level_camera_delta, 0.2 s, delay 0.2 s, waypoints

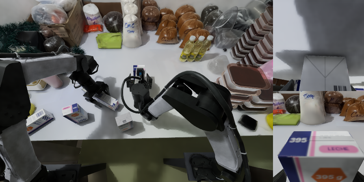R 15 499 392, -2 12 99, 100 0 2, 87. L -164 535 257, 43 86 -27, 49 3 87, 65. Camera 563, 0 86 51, 100 0 0

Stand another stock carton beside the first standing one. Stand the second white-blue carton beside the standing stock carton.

R510440480499500500501 L470440520503500499501
